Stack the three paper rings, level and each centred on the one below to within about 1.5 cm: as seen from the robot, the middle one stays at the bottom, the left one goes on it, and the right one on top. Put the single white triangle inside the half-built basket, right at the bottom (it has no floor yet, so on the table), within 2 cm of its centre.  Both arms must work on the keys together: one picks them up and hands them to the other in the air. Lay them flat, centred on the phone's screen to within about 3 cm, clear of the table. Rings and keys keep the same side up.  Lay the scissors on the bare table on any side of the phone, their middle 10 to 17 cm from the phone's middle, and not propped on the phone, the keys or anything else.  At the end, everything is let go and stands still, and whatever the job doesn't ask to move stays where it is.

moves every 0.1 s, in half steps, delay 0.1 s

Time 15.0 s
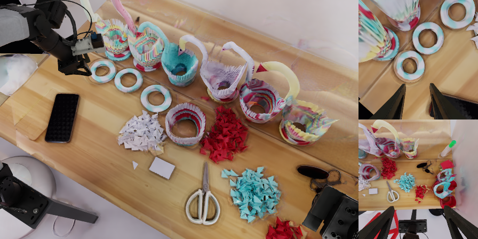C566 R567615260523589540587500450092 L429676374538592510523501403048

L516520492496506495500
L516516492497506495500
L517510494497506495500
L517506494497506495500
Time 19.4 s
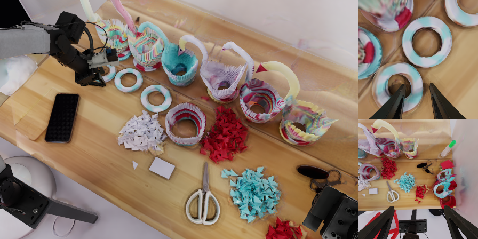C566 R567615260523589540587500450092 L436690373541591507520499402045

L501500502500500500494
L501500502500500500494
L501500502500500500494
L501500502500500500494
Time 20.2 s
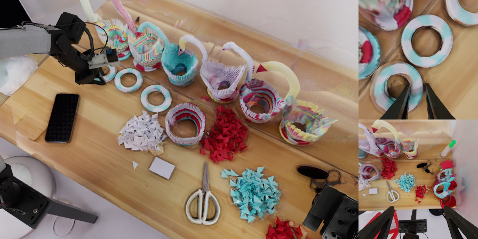C566 R567615260523589540587500450092 L436691372540591507520498402029

L502496504502500499494
L502496504502500499494
L502496504502500499494
L501496502502500499494
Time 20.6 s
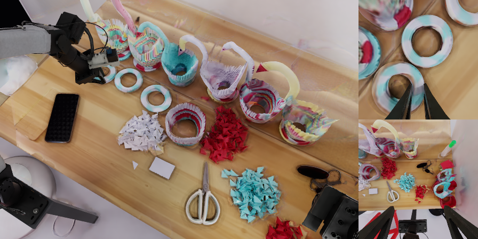C566 R567615260523589540587500450092 L436691373540591507520499402021

L501496502502500499494
L501498502502500499494
L501498502502500499495
L501498502502500499495
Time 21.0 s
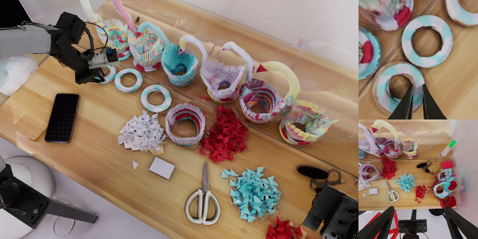C566 R567615260523589540587500450092 L436691373540591507520499402018

L500498500500500500507
hold
hold
L501480502
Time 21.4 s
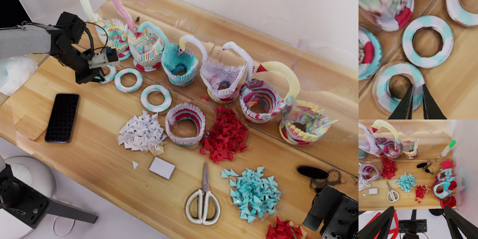C566 R567615260523589540587500450092 L436691373541591507520499402018

L502464504
L508438507
L511416510
L539424499507500497500
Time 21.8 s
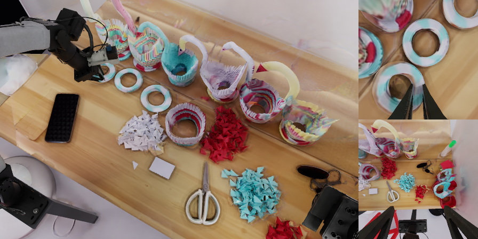C566 R567615260523589540587500450092 L436687372539592504520496402018

L565436487509500496500
L567456478505500497500
L569470472
L566476476506496499500
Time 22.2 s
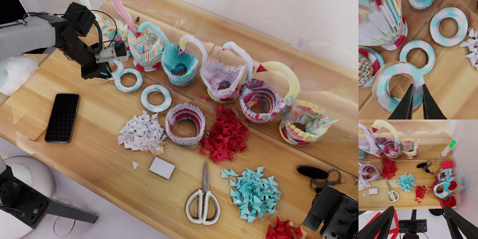C566 R567615260523589540587500450092 L447681369540592504518496402018

L564476481506494499500
L552490480504496498500
L537500489504494498500
L525508493504494498500
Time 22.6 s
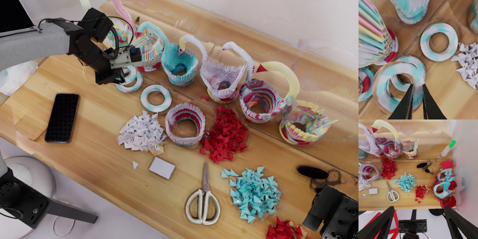C566 R567615260523589540587500450092 L457680366541591506518499402018

L516518488
L508524483
L498532481495498504500
L494536483494498505500
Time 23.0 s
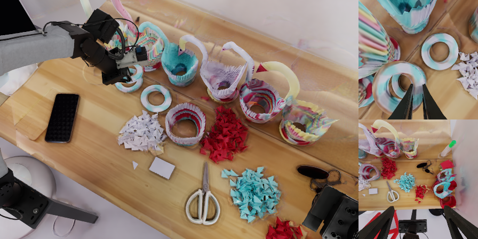C566 R567615260523589540587500450092 L461680366543590510520501402018

L490540483494500507500
L492542484494500507500
L490548483493500508500
L489548481492500506500
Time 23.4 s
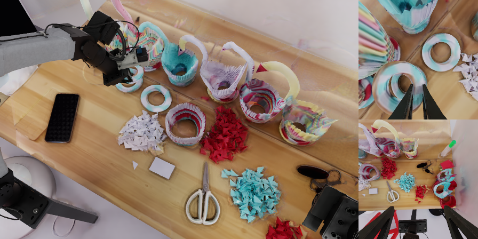C566 R567615260523589540587500450092 L461682367543590511520502402018

L489542481492500506500
L489536481492500506500
L490532483494500505500
L490530483494502505500
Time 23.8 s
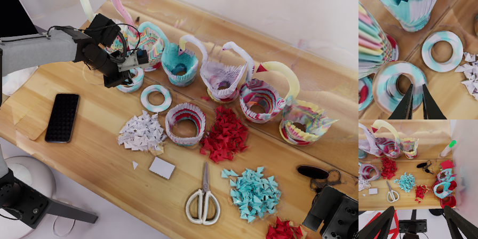C566 R567615260523589540587500450092 L461683366543590511521502402018

L490530483492502506500
L493524486494502505500
L495516489
L497508493
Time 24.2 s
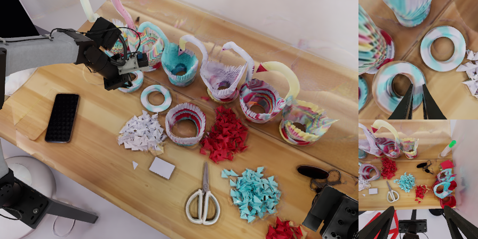C566 R567615260523589540587500450092 L460687365541591508521500402018

L498502496
hold
hold
hold
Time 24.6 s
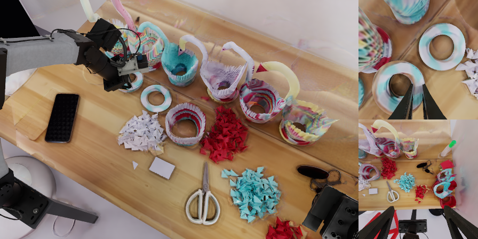C566 R567615260523589540587500450092 L460687364541591507520499402018

hold
L500500500500500500540
L500500500500500500540
L500500500500500500522
hold
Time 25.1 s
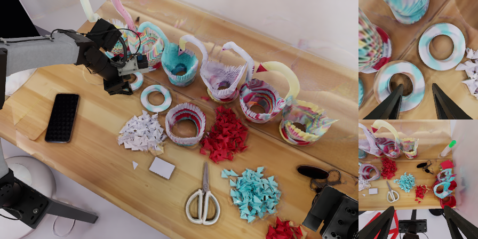C566 R567615260523589540587500450092 L460687364541591507520499402058

hold
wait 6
L502474504
L505446506
L518428509505510497500
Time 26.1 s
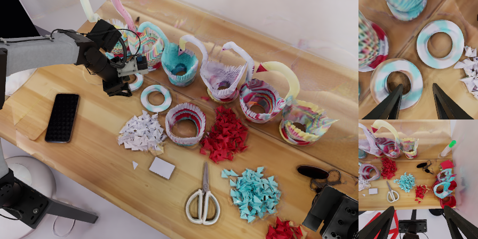C566 R567615260523589540587500450092 L458687361537593502521494402058

L534412517514520491500
L536426510513534490500
L534440502512544488500
L535454499509550487500
